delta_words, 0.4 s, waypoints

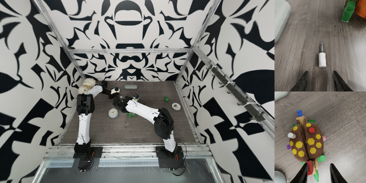R -26 659 351, 28 84 47, 85 1 -52, 38. L -208 773 558, 75 66 8, 7 4 -100, 41. Camera 801, 0 78 63, 100 -1 0

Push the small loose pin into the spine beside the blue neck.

R left 32 up 16 near 28 tipaway 17 ccw 12 tipright 8 open 1 L right 1 up 5 near 3 tipnear 2 ccw 1 tipright 3 close 1
